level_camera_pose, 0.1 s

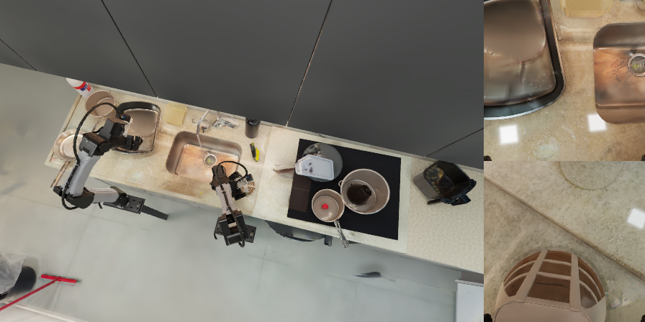R 9 1390 303, 61 77 19, 33 -2 -94, 91. L -513 1167 475, 13 88 45, 96 -1 -26, 93. Camera 1477, 0 95 30, 100 0 0
R502847326561577519533498406091 L372792369513588545596499474093

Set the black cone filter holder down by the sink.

R497839324560578519532499405091 L381794366521586546592498461093
